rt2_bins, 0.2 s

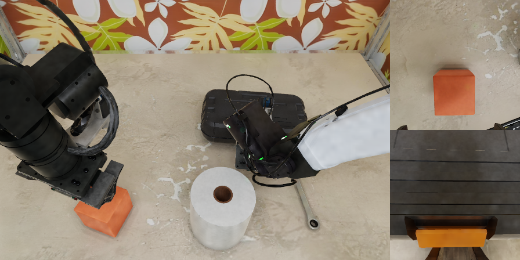R 334 -126 18, 66 -9 -74, -11 -99 2, 27. L 181 195 139, 16 -5 -99, -39 -92 -2, 92. Camera -53 28 542, 65 -2 -76, -2 -100 1

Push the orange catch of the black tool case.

0 127 127 128 127 129 127 216 128 128 127 129 128 128 1
